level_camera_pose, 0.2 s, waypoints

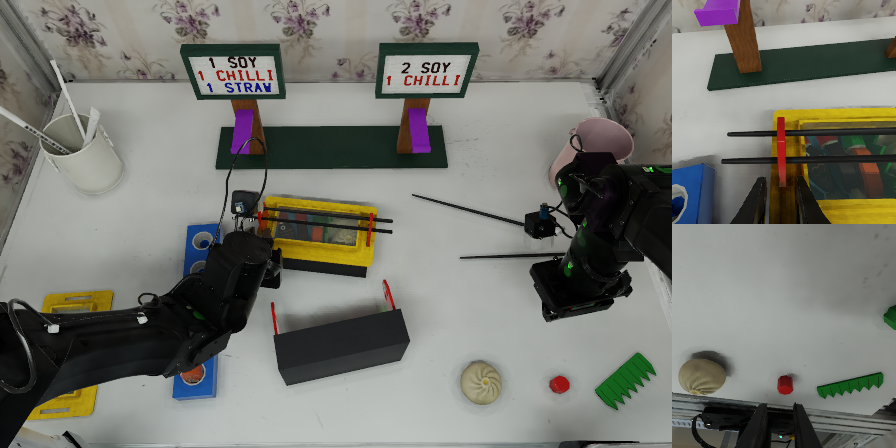R 303 618 208, 3 99 -16, 98 0 21, 17. L -124 648 346, 10 49 86, 99 1 -13, 19. Camera 717, 0 87 49, 100 0 0
R576655302503599484598500521017 L469662336510549586599501487019

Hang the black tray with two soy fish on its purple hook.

L470660338511547588599500487018
